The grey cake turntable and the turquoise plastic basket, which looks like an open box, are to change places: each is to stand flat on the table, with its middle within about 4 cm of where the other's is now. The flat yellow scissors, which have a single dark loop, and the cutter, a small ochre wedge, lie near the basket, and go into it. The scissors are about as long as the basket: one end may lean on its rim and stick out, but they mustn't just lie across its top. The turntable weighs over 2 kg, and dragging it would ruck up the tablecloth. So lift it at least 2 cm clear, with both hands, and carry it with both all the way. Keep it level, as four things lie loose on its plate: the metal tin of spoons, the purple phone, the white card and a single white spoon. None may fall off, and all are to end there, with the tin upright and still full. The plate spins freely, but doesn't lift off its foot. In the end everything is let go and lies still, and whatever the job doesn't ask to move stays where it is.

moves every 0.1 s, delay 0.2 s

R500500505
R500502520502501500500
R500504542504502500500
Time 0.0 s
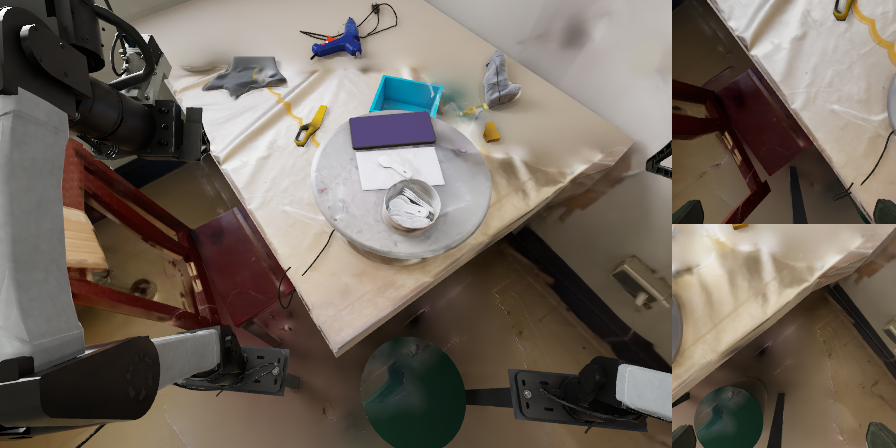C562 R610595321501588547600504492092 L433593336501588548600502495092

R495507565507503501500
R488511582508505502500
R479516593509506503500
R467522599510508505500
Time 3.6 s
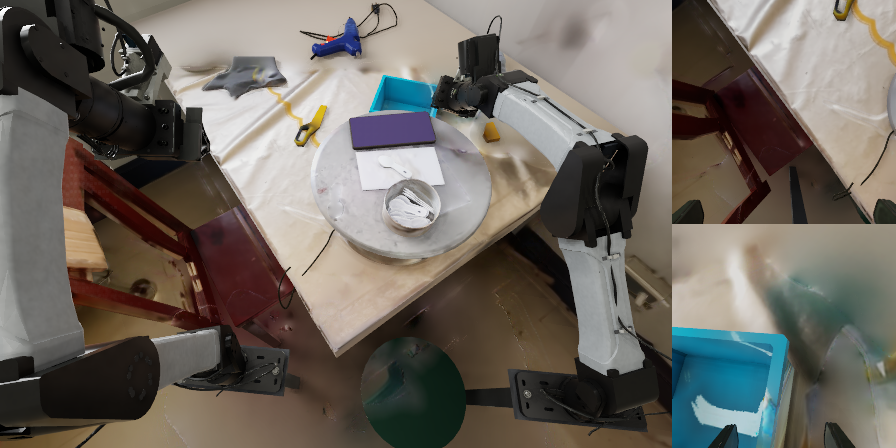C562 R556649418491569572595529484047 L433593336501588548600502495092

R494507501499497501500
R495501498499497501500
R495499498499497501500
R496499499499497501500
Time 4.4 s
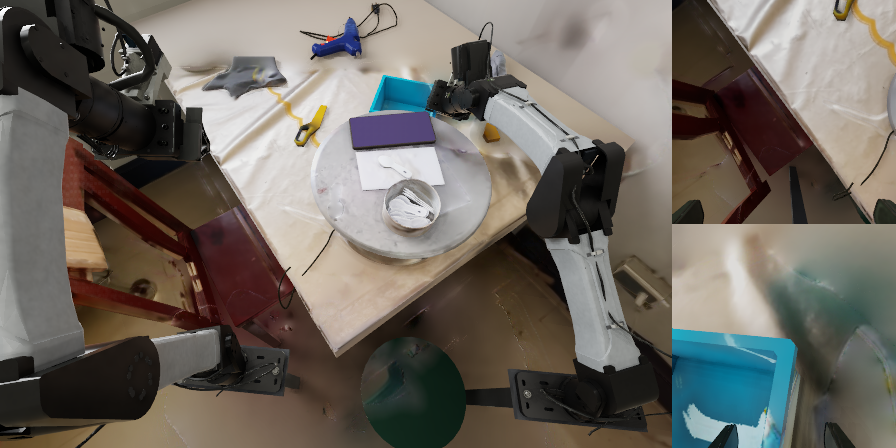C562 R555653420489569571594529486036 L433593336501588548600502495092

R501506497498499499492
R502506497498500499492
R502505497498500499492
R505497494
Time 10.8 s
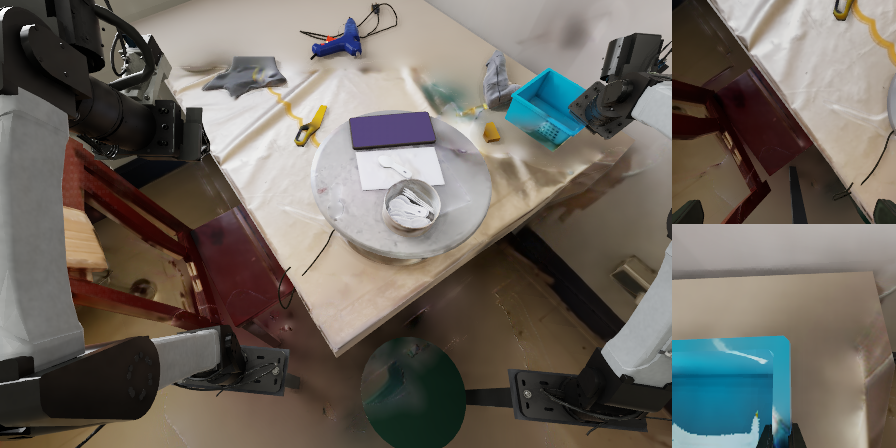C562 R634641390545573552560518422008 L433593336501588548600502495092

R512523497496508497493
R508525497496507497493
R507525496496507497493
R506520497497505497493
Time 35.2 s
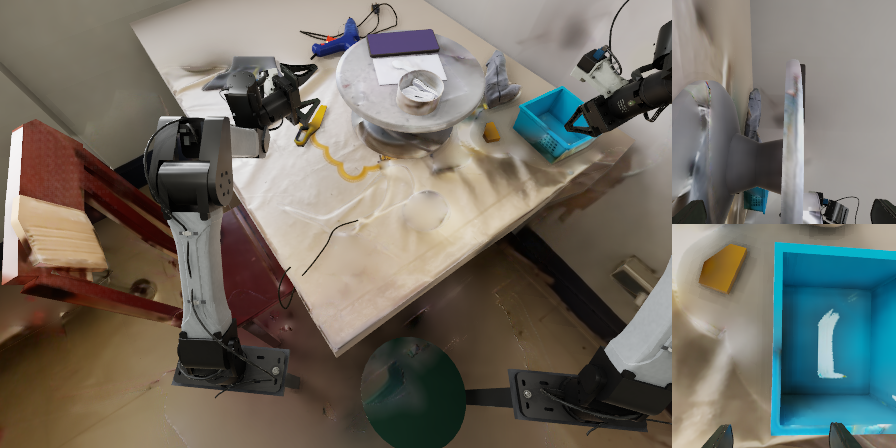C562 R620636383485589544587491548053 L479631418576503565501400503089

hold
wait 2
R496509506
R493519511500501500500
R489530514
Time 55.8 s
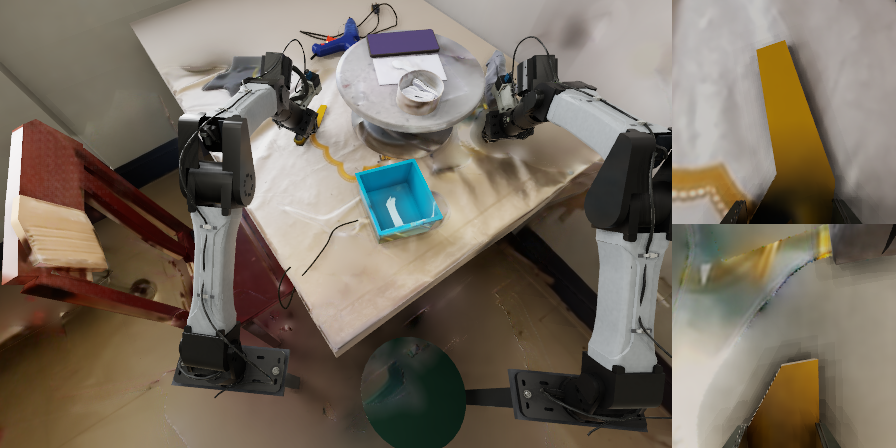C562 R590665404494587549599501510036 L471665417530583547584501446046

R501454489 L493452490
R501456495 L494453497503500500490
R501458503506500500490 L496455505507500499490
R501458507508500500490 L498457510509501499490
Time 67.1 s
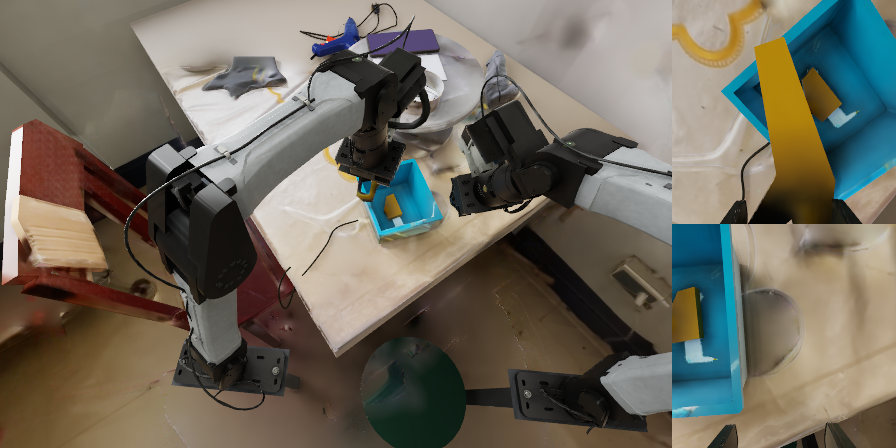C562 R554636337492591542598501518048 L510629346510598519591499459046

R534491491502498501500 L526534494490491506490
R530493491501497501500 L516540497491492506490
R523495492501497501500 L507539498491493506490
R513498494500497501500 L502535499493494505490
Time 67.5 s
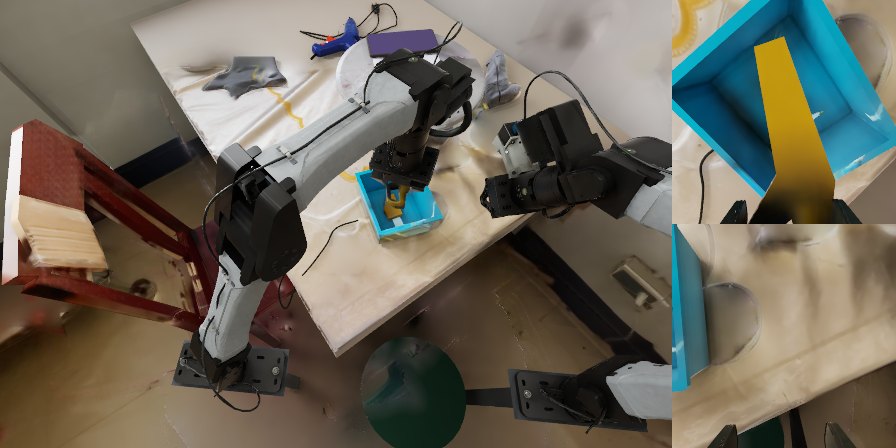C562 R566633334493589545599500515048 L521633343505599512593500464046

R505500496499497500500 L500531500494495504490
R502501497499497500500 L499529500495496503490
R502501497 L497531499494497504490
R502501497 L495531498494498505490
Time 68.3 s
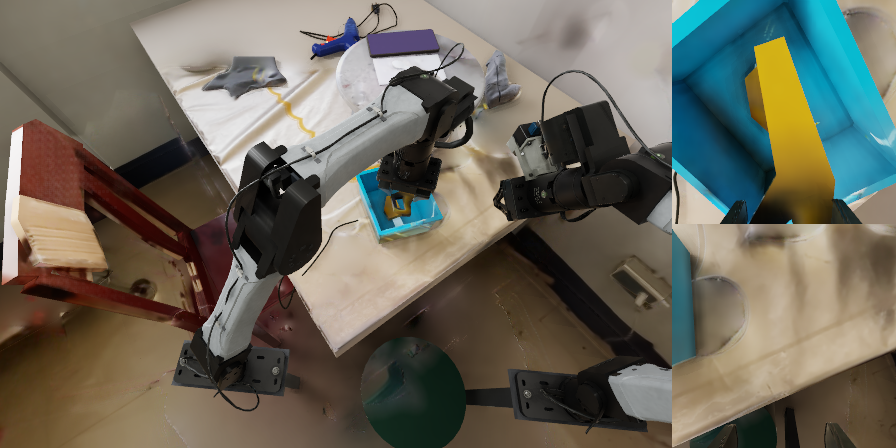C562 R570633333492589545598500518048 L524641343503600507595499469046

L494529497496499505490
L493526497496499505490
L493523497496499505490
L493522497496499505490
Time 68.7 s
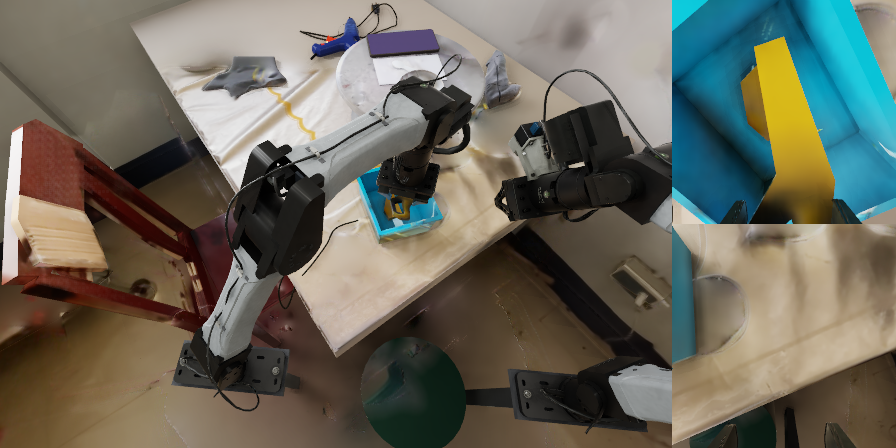C562 R571632333491589545598501518048 L524645343503600507595500469046

L493521497496499505490
L493521497496498505490
L493521497496498505490
L494519498496499504490
L496514499497499503490
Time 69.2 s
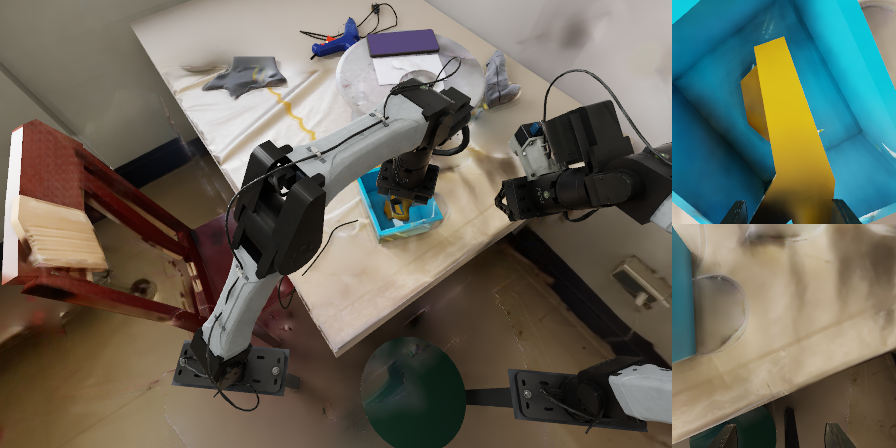C562 R571632333491589545598501518048 L524646342502600506595500469046

L498506500
hold
hold
hold
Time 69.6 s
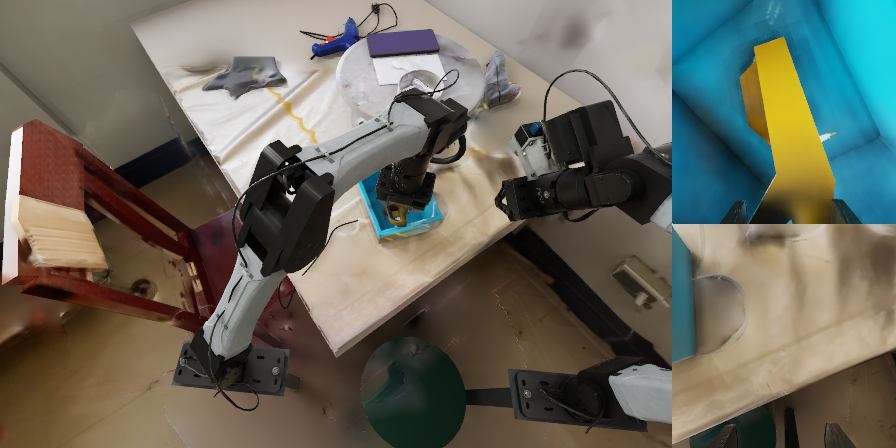C562 R571632333491589545598501518048 L523650342498600503595503469046

L499499501500500500517
L499499501500500500517
L499499501500500500515
hold
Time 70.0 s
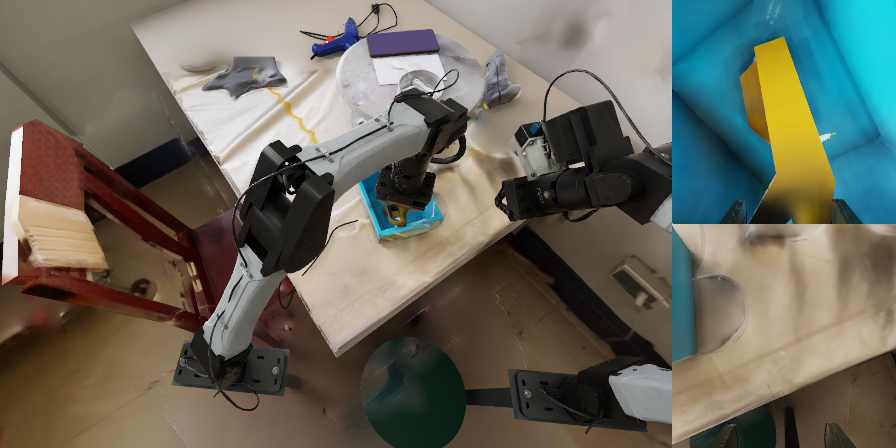C562 R571632333491589545598501518048 L523650342498600503595503469053

hold
hold
L500487501504501498500
L500474501508502497500
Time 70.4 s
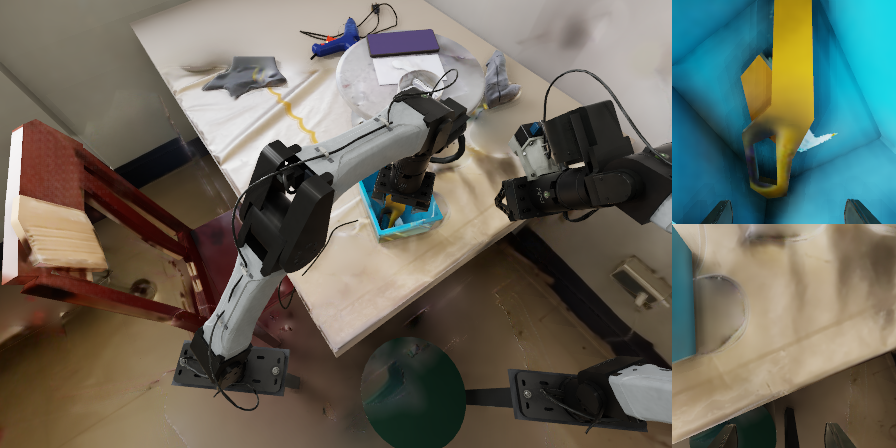C562 R571632333491589545598501518048 L522650342498600503595503470061

L496462499513504495500
L492449498518507492500
L482447495522510490500
L473454491523512490500
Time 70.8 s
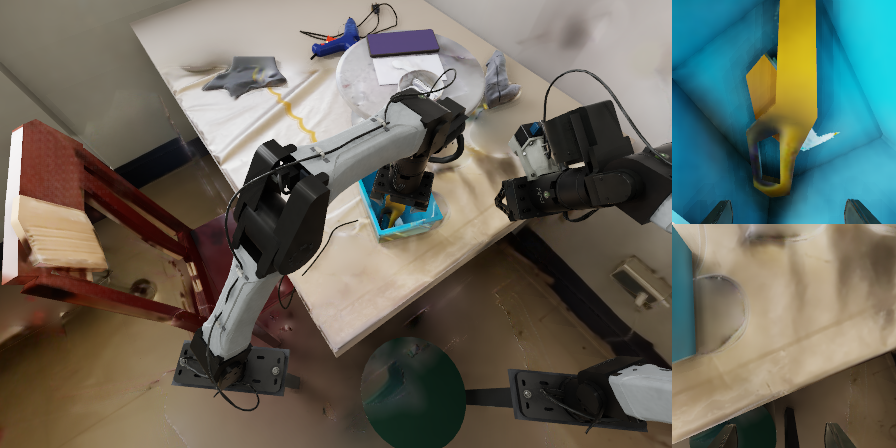C562 R571632333491589545598501518048 L521648342500600507595502470061

L465467487522514492500
L463475486521515493500
L473483490515512497500
L474484493513510498500
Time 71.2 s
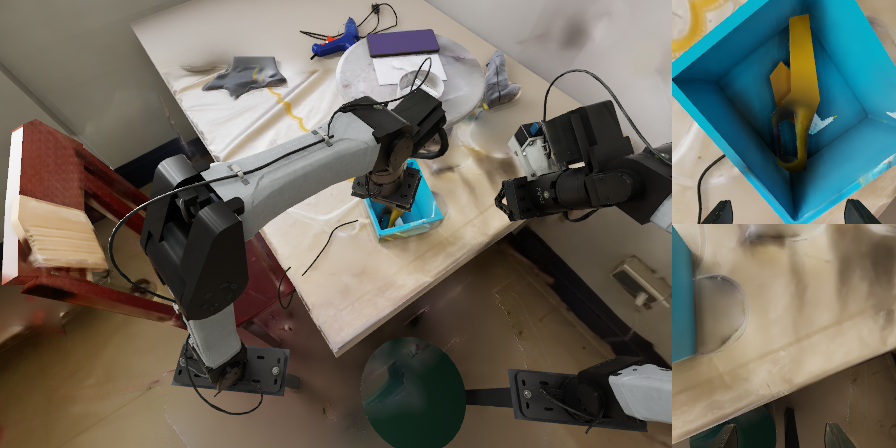C562 R571632333491589545598501518048 L516637340514595526593497462061

L478486495513510497500
L476486493513509497500
L483484496512508497500
L486486496510507497500
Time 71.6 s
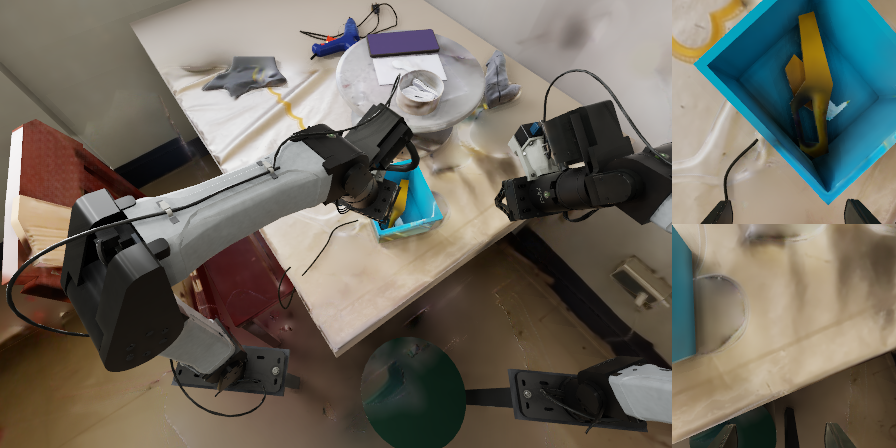C562 R571632333491589545598501518048 L507635336522590537588497453061

L487489497509506498500
L488490496508506498500
L490488496508506498500
L491489496507506498500
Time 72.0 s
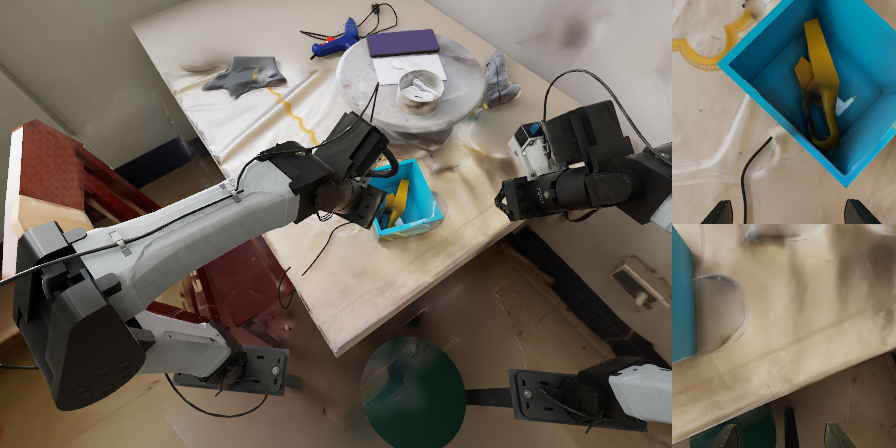C562 R571632333491589545598501518048 L502632335527586543586499449061

L491490496507505498500
L492490497507505497500
L494490497506505497500
L497491497505504498500
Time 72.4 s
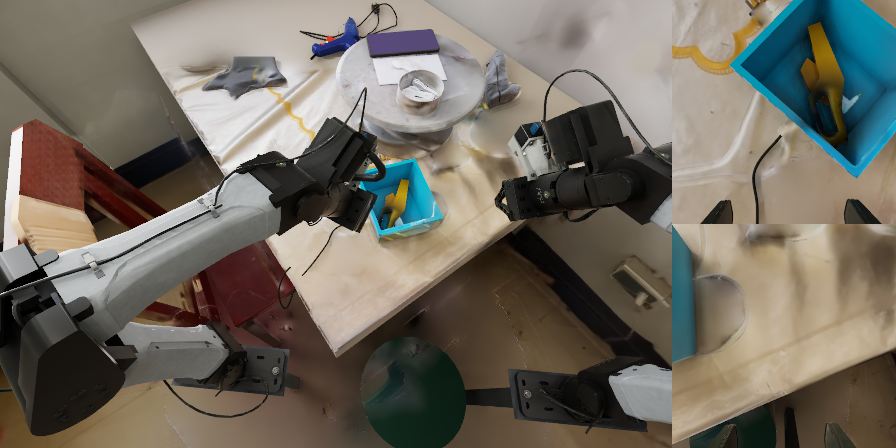C562 R571632333491589545598501518048 L499631334530583547584501446061

L500493497504504499500
L500493498503503499500
L501493498503503499500
L501493498503503499500
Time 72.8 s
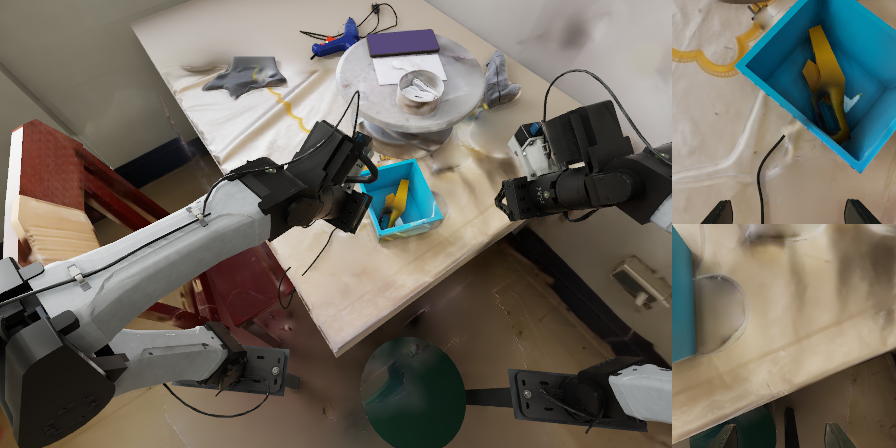C562 R571632333491589545598501518048 L497630334531581549583501445061

L501494498503502499500
L501497499
hold
hold
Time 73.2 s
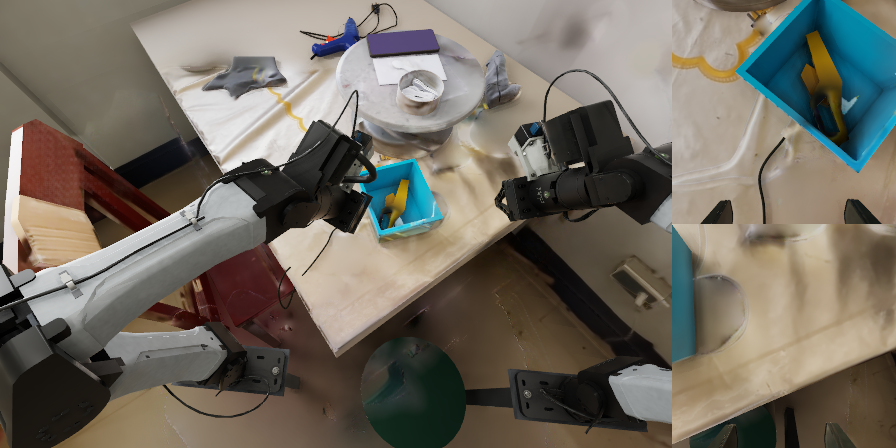C562 R571632333491589545598501518048 L497629334533580551582502443061

hold
hold
hold
hold
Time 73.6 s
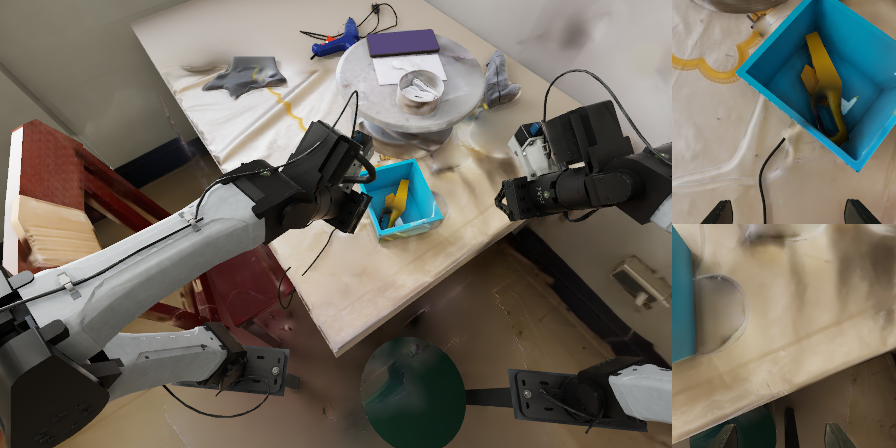C562 R571632333491589545598501518048 L497629334533580551582502443061

hold
hold
hold
hold
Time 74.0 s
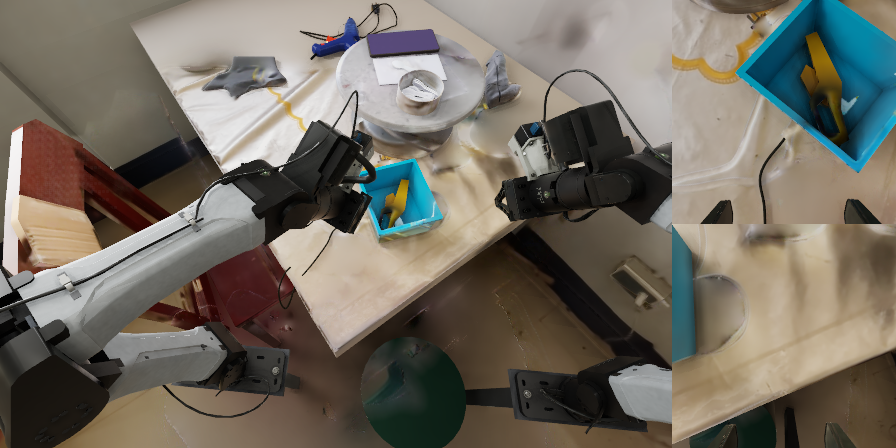C562 R571632333491589545598501518048 L497629334533579551582502443061

hold
hold
hold
hold
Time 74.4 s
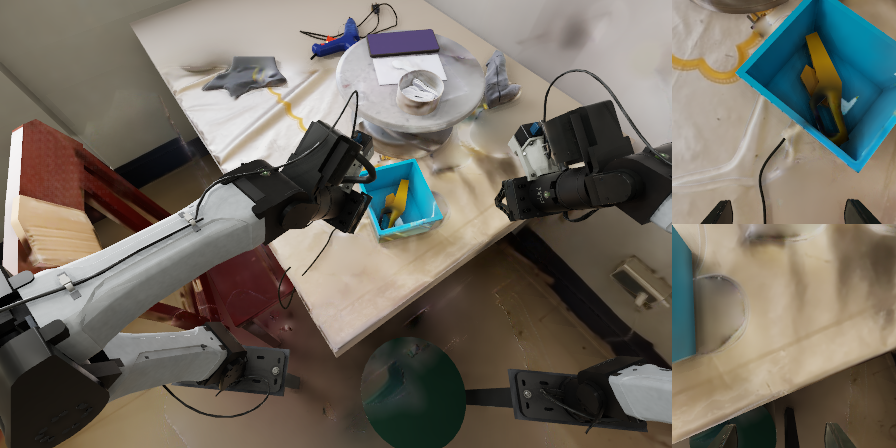C562 R571632333491589545598501518048 L497629334533579551582502443061

done
